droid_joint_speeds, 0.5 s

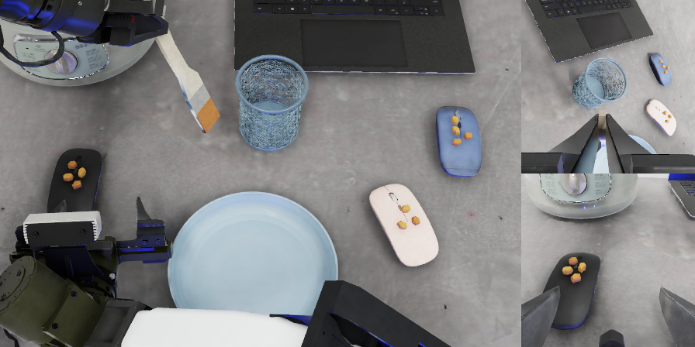R joints 68 136 93 3 58 35, 348 159 60, 93 5 -37, 6 -100 0, 81. L joints -16 110 113 -53 29 -5, 453 83 246, 38 -62 -69, -46 -77 45, 4. Camera 5 3 727, 51 -4 -86, -1 -100 3

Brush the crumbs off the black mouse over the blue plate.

[0.06, 0.34, 0.67, -0.57, 0.12, 0.26, 0.10, 0.00, 0.00, 0.00, 0.00, 0.00, 0.00, 1.00]
